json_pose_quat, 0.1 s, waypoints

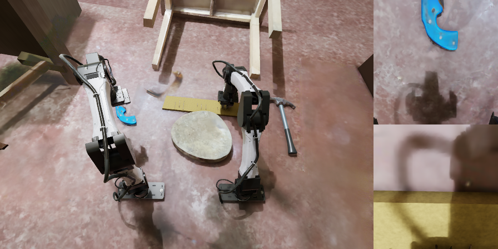R 438 -177 30, -4 0 -100, -7 -100 0, 17. L 287 325 243, 21 9 -97, 34 -94 -1, 91. Camera -162 40 915, 48 -1 -88, 2 -100 2
{"right": {"position": [0.438, -0.177, 0.030], "rotation": [0.000, -0.999, 0.034, 0.022], "gripper": 0.017}, "left": {"position": [0.287, 0.325, 0.243], "rotation": [0.026, -0.978, -0.173, -0.112], "gripper": 0.091}}

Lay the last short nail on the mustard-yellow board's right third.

{"right": {"position": [0.420, -0.157, 0.090], "rotation": [-0.001, -0.999, 0.035, -0.033], "gripper": 0.018}, "left": {"rotation": [0.024, -0.978, -0.172, -0.113], "gripper": 0.092}}
